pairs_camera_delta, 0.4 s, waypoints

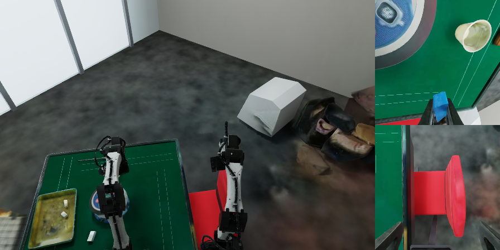R 174 196 1251, -7 30 95, 99 -9 10, 94. L -346 247 1396, -2 52 85, -34 -81 48, 15. Camera 1328, 0 -71 -71

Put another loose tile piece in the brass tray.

R: position x=+0 y=+0 z=+0 | L: position x=-119 y=+67 z=-93 rotation rx=-3.0 ry=-5.2 rz=-4.9 grip=-3
